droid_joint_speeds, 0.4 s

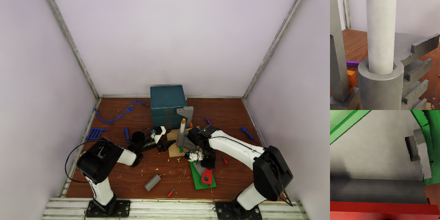R joints 37 92 65 -75 10 -40, 196 -189 83, -7 -26 -96, 98 -20 -1, 39. L joints -31 103 32 70 38 1, 314 9 149, 38 -92 -3, -92 -38 1, 63. Camera -110 35 874, 64 1 -77, 2 -100 0

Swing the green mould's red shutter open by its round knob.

[0.00, 0.01, -0.01, 0.01, 0.01, -0.01, 0.62, 0.00, 0.00, 0.00, 0.00, 0.00, 0.00, 0.35]
